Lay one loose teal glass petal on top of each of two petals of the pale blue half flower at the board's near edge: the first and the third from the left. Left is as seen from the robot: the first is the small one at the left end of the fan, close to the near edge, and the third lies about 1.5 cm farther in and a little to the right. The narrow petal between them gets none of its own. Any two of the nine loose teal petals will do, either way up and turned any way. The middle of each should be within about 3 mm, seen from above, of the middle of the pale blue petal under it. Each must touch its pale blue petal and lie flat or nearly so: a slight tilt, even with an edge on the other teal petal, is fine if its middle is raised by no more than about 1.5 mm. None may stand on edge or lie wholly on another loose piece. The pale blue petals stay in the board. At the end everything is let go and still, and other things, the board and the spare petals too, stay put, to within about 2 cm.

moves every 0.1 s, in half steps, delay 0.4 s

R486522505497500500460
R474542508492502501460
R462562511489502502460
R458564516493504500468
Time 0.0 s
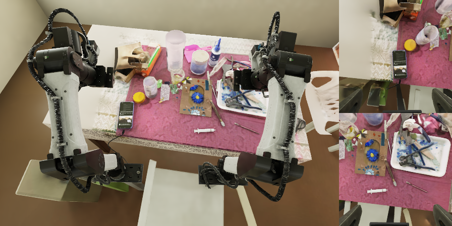C563 R569635349500590543600502496094 L435634354503588547600498496094

R460566520496508499478
R475540516500508497494
R478538519502510497500
R477546520501510498500
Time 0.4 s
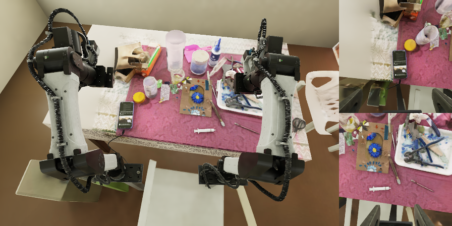C563 R564644350497593537600504498037 L435634354503588547600498496094

R468566519496508499500
R476546515498508499500
R478548519498508499500
R479560522497508498500
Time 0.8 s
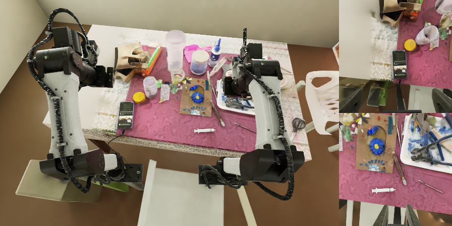C563 R558654351497595532600504497024 L435634354503588547600498496094

R473578520491506498500
R481560516494506498500
R482558517497506498500
R481562518497506498500
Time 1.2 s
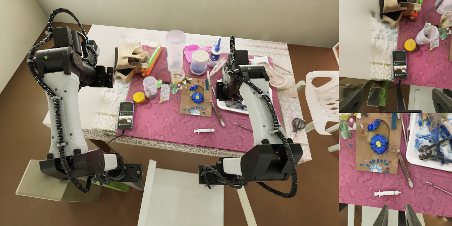C563 R554663353497596529600504495024 L435634354503588547600498496094

R475580516492506497500
R483564512492506497500
R486562512494506498500
R488564513496506499500
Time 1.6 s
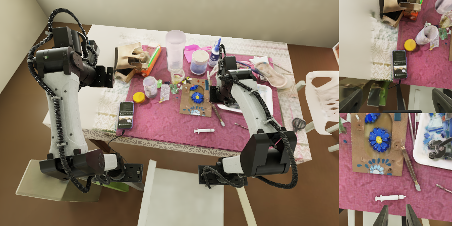C563 R550673354497597525600505494024 L435634354503588547600498496094

R486578512494504498500
R488566506494504498500
R490556507496504499500
R493544510496504499500
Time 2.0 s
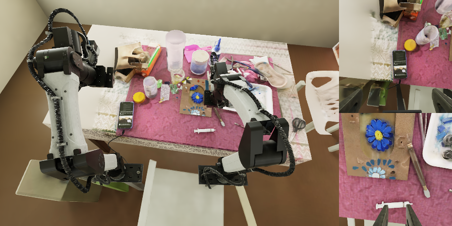C563 R546684355497598520600505493024 L435634354503588547600498496094

R494546505494502498500
R493546500493502500500
R495534496493502500500
R495528496
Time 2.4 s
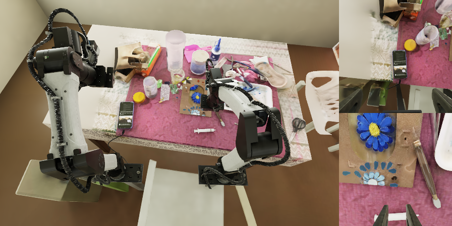C563 R545694356497599516600504491024 L435634354503588547600498496094

R495526496
R495526494
R496528492493500500500
R496524492493500500500
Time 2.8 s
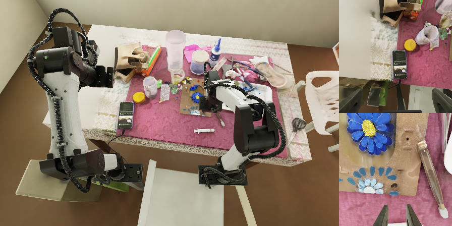C563 R545700357497599514599504490024 L435634354503588547600498496094

R496522492493500500500
R494522491
R496518489
R497516488
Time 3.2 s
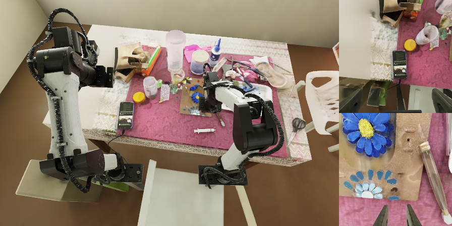C563 R544702357497599514599504490024 L435634354503588547600498496094

R496512489
R496512489
R497512488
R497512488
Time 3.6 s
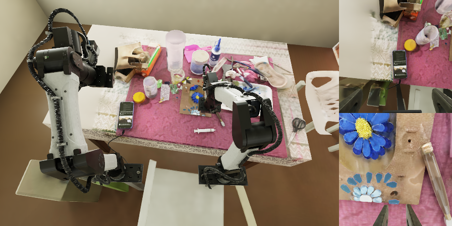C563 R544704358497599514599504490024 L435634354503588547600498496094

R495512486494500501500
R497510488494500501500
R497510488493500500500
R496508489
R496508489
R496508489
R496508489
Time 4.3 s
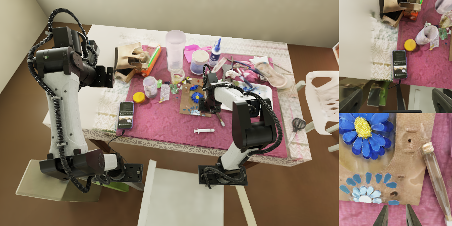C563 R544704358497599514599504490024 L435634354503588547600498496094

R496508489
R496506489
R497504490
R499502494
R499500494
R499502494
R499502494
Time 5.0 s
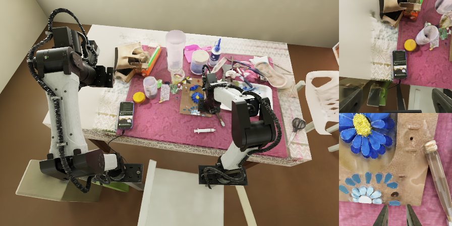C563 R544705357497599513599504490024 L435634354503588547600498496094

R499502494
R501500496
R501500496
R501500496
R501500496
R498506493
R494510491496500499500
R492514487493500500500
R491516486493500500500
R494514488493500500500
R498512489493500500500
R500512490
R502510491
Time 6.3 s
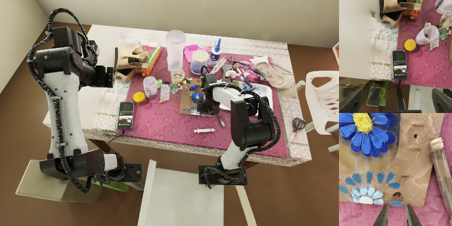C563 R543706357498599511599504490024 L435634354503588547600498496094

R502508491
R502508491496500499500
R503510490
R503510490
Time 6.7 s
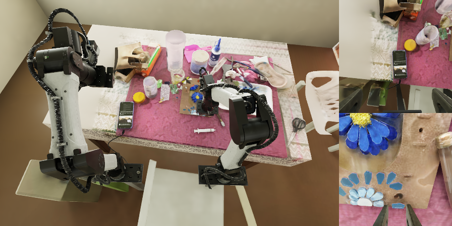C563 R543708356498600509599503490024 L435634354503588547600498496094

R503510490494500498500
R503510490
R502512491
R500500500500500500500
hold
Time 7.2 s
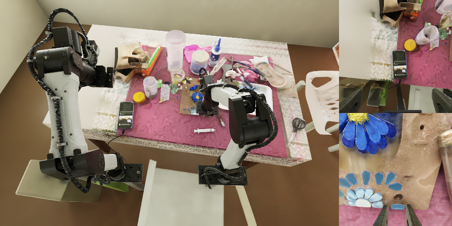C563 R543709355498600508600503490024 L435634354503588547600498496094

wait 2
R500500500500500500495
R500500500500500500495
R500500500500500500495
R500500500500500500495
R500500500500500500495
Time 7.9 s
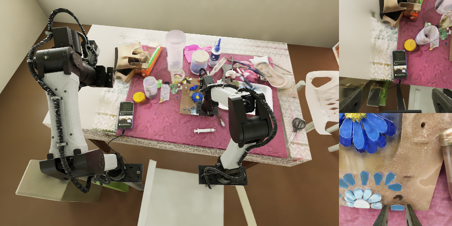C563 R543709355498600507600502490023 L435634354503588547600498496094

R500500500500500500495
R500500500500500500495
R500500500500500500495
R500500500500500500508
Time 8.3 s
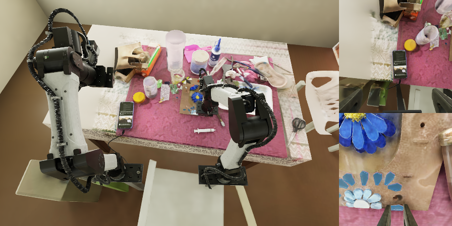C563 R543709355498600507600502490016 L435634354503588547600498496094

hold
hold
hold
R497472510510500503500
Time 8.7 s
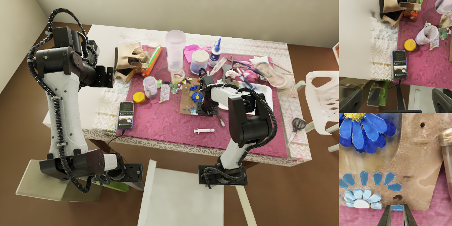C563 R543709355498600507600502490016 L435634354503588547600498496094

R497446520522500504500
R475442526513500502500
R454440531504500501500
R436460525493500500500
R438482513484502498500
R450502493478504496500
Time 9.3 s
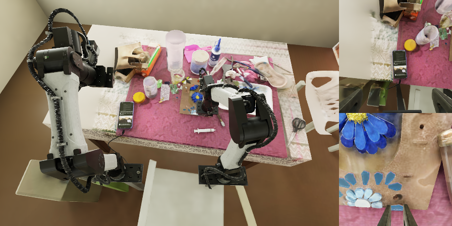C563 R542708356498600509599503490016 L435634354503588547600498496094

R472502487481506496500
R480492493490506497500
R482486497494506498500
R487494498496504499500
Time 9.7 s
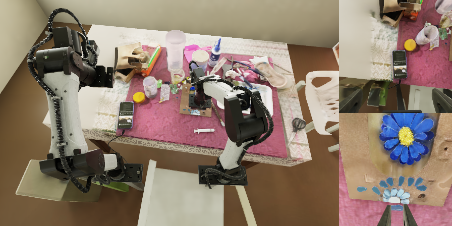C563 R532703361497600508600503493016 L435634354503588547600498496094

R492504497
R499510494
R501512496
R502516494
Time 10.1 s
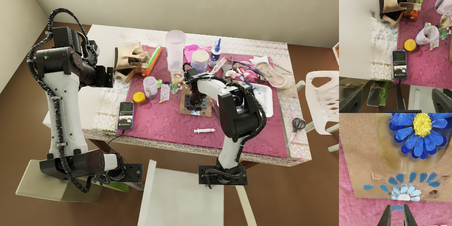C563 R528703359499600502600501491016 L435634354503588547600498496094

R502518494
R501518496
R500516500
R500512500
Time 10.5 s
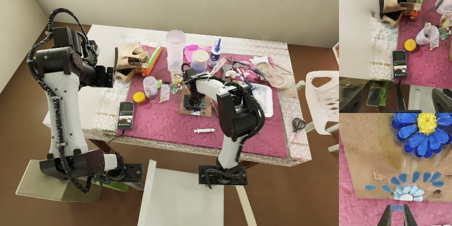C563 R528704359499600501600501490016 L435634354503588547600498496094

R500510500
R500508500
R500506500
R501506498
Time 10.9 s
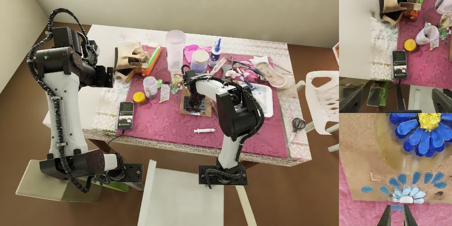C563 R528706358499600500600501490016 L435634354503588547600498496094

R501506498
R501506498
R501506498
R501506498
R501506498
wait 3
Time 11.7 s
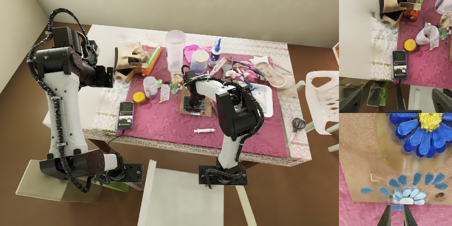C563 R528706358499600500600501490016 L435634354503588547600498496094

hold
hold
R497502500
R494504501
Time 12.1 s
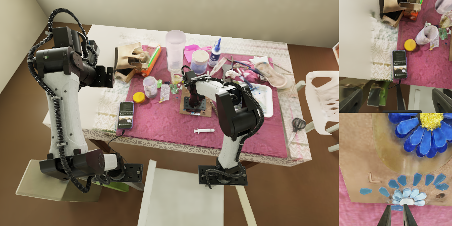C563 R528707358499600500600501490016 L435634354503588547600498496094

R496504499498500499500
R496504499
R496504499498498499500
R496504499
R497504500
R497502500497498500500
R497504500
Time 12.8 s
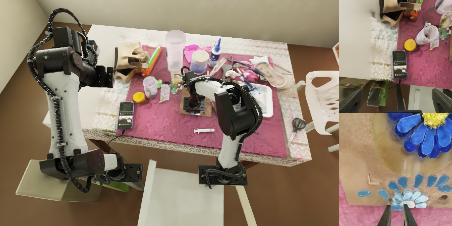C563 R528708358500600499599500490016 L435634354503588547600498496094

R498506499
R500500500500500500500
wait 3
R500500500500500500514
R500500500500500500507
hold
hold
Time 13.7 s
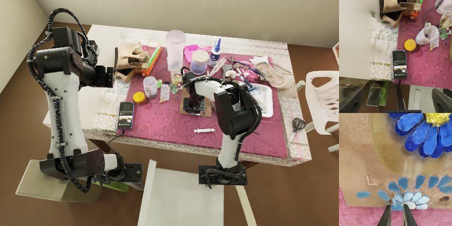C563 R528709357500600499599500490016 L435634354503588547600498496094

hold
hold
hold
hold
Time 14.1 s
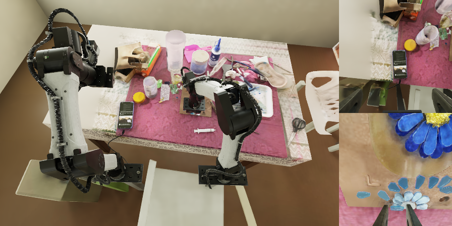C563 R528709358500600499599500490024 L435634354503588547600498496094

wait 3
R496470509509500504500
R494440518520500507500
R476438539524490508500
R460438557527480510500
R460450553522480507500
R450464553520478507500
R449482544514478505500
R457492538510480503500
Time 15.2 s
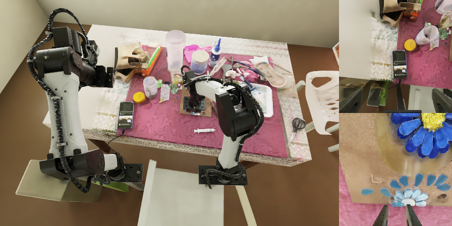C563 R527706359499600502600501491024 L435634354503588547600498496094

R464492535510484503500
R470484533512486504500
R478486526509492504500
R483492520508496503500
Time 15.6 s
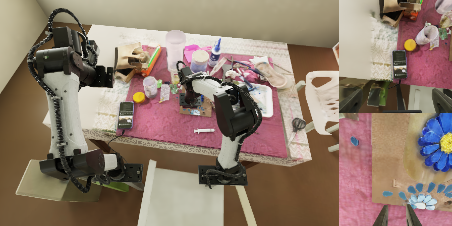C563 R521704363497600507600503499024 L435634354503588547600498496094

R489498512
R491500508503500502500
R494504505
R497508498500502500500
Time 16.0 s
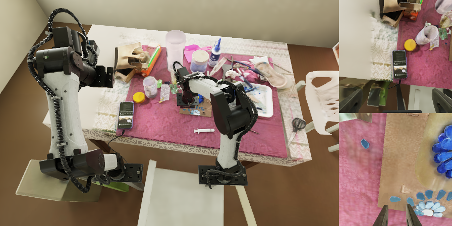C563 R519705364496600507600503502024 L435634354503588547600498496094

R497510498
R498510499
R496508502
R495504504
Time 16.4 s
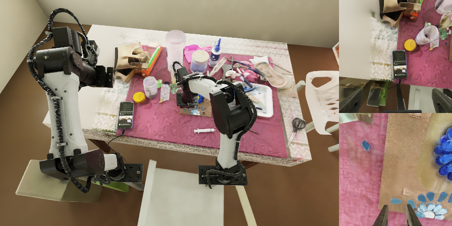C563 R519706365496600507600504502024 L435634354503588547600498496094

R494502505
R494500505
R495500504
R495500504
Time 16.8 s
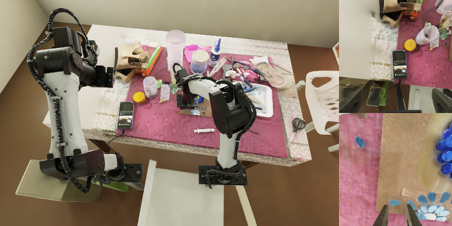C563 R519707364497600506600503501024 L435634354503588547600498496094

R495500504
R495498504
R495498504
R495498504
R495500504
R495500504
R495498504
R496498502
R496498502
R496498502
R496498502
R498498503
R498498503
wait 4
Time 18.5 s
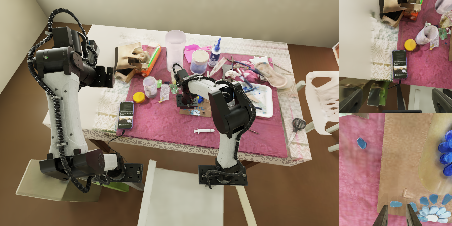C563 R519708364496600507600504502024 L435634354503588547600498496094

R496500502
R492502501
R493504500
R496506499
R500508500498500499500
R501510498
R502510497
R501508498496500499500
R501508498
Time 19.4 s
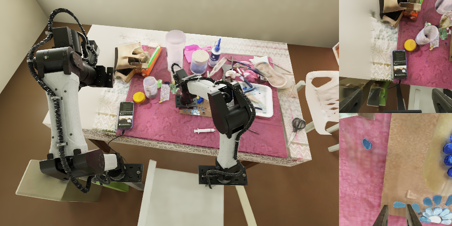C563 R518708364496600508600504502024 L435634354503588547600498496094

R501508498
R500500500
R500500500500500500500
hold
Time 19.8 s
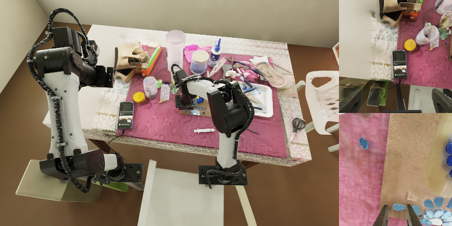C563 R518709364496600506600503502024 L435634354503588547600498496094

hold
R500500500500500500495
R500500500500500500495
R500500500500500500495
R500500500500500500495
R500500500500500500495
R500500500500500500495
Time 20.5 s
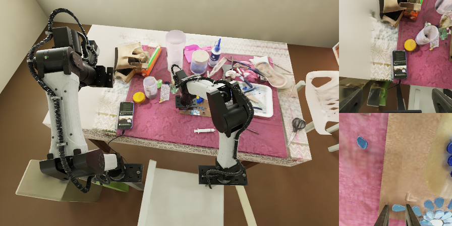C563 R518709364497600506600503502021 L435634354503588547600498496094

R500500500500500500495
R500500500500500500495
R500500500500500500508
hold
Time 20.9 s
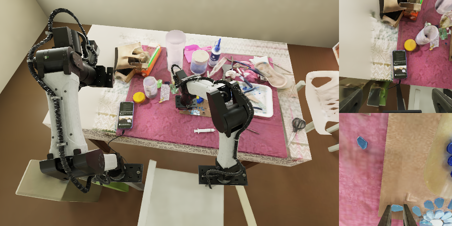C563 R518709364497600506600503502015 L435634354503588547600498496094

hold
hold
hold
R496466509509500504500
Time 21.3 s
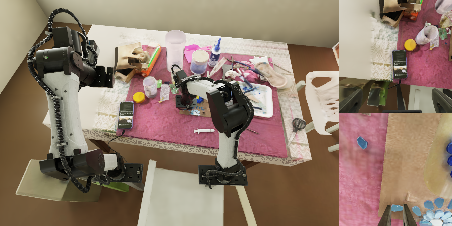C563 R518709364497600506600503502015 L435634354503588547600498496094

R492434517520500510500
R521412526520500507500
R550394533516498505500
R570414520506498499500
R585438506495498494500
R567458490490496493500
R545460486492494494500
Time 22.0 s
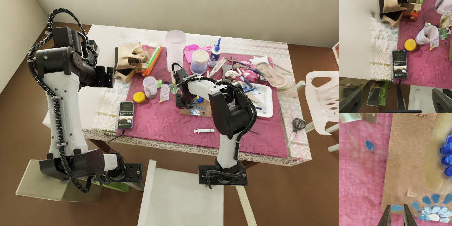C563 R518705365495599510600505502015 L435634354503588547600498496094

R520478490495494496500
R508492493497494498500
R503504492497496498500
R501512488494498498500
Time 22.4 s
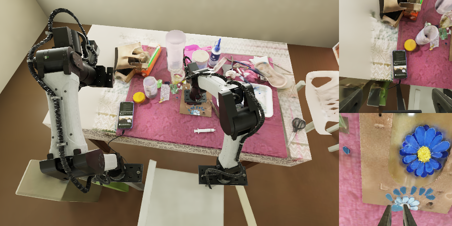C563 R529701366497600507600503500015 L435634354503588547600498496094

R502518487492498497500
R501524486492498497500
R500524487492498497500
R498520489494498498500
R498518493
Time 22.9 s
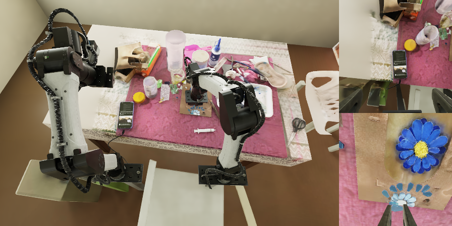C563 R529701365498600504600502501015 L435634354503588547600498496094

R498514493
R499514494
R501512496
R502510497
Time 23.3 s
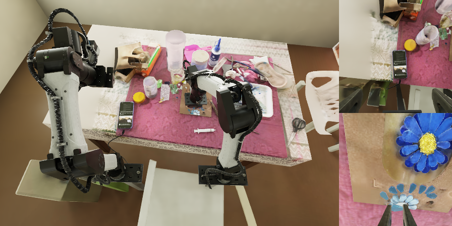C563 R529704363499600501600501502015 L435634354503588547600498496094

R502506497
R501504498
R502504497
R502502497
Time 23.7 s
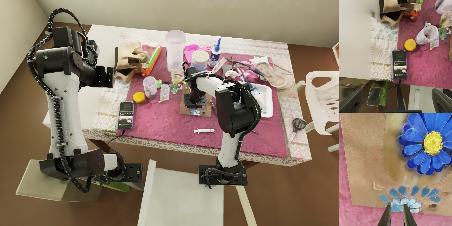C563 R529706363499600501600501502015 L435634354503588547600498496094

R502502497
R502502497
R502502497
R502502497
R502502497
R502502497
R502502497
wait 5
R501504496496502499500
R501506496
R501506496
R501504496497500498500
R501502496
R501504496
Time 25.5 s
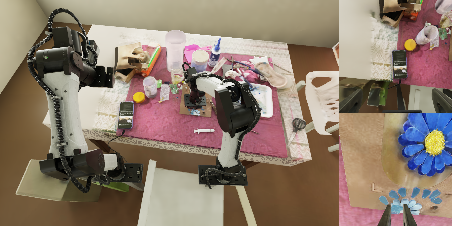C563 R529707362499600500600501502015 L435634354503588547600498496094

R501504496
R499504494496500499500
R499506494
R500506497
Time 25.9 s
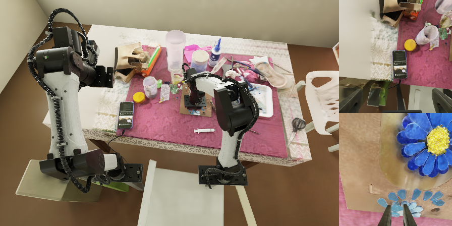C563 R529708362500600499600500502015 L435634354503588547600498496094

R500500500500500500500
hold
hold
hold
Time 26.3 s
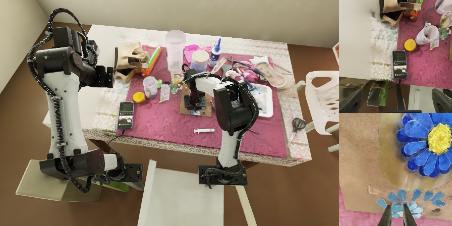C563 R529709362500600498600500501015 L435634354503588547600498496094

R500500500500500500514
R500500500500500500507
hold
hold
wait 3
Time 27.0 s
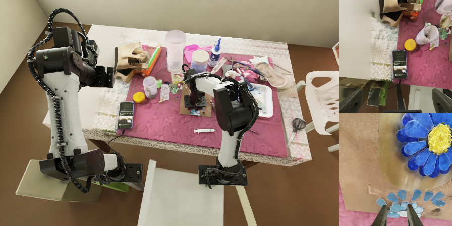C563 R529709362500600498600500501024 L435634354503588547600498496094

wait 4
R497466510512500504500
R493432520522500507500
R497402490520500507500
R499376462517500508500
R504378425506500502500
R508398399494500498500
R511432408490500497500
